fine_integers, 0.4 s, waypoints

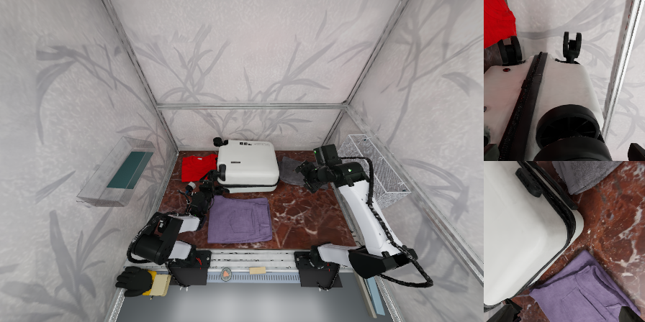R 279 -213 309, 48 24 -84, -61 -60 -52, 77. L 360 228 175, 100 -9 -3, 3 0 100, 92. Camera -113 46 892, 64 1 -77, 1 -100 -1
27889,-21327,30895,-24275,10906,-4956,7735,36000,22801,17533,12744,11624,11280,9222

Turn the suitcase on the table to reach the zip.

26891,-21734,30495,-24336,11452,-4608,7863,32003,22274,18033,14222,13260,9470,9280
